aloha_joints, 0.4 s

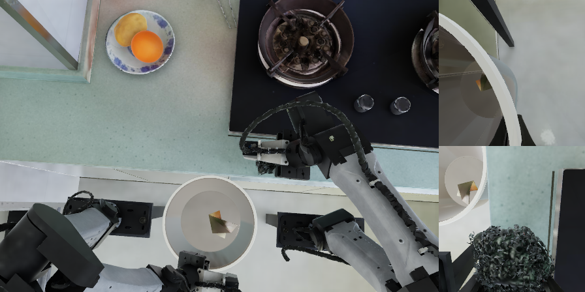R joints 25 69 42 -57 -15 -63, 161 -136 71, -1 28 -96, 100 -1 -1, 53. L joints -124 93 31 -12 -19 -27, -103 14 -37, 13 -38 -92, -99 5 -16, 12. Camera 49 -9 816, 18 1 -98, 7 -100 0
[-2.171, 1.629, 0.534, -0.216, -0.327, -0.477, 0.12, 0.440, 1.203, 0.736, -0.988, -0.258, -1.100, 0.56]

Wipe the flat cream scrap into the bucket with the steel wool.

[-2.171, 1.629, 0.534, -0.216, -0.327, -0.477, 0.00, 0.182, 1.197, 0.719, -1.040, -0.288, -1.378, 0.52]
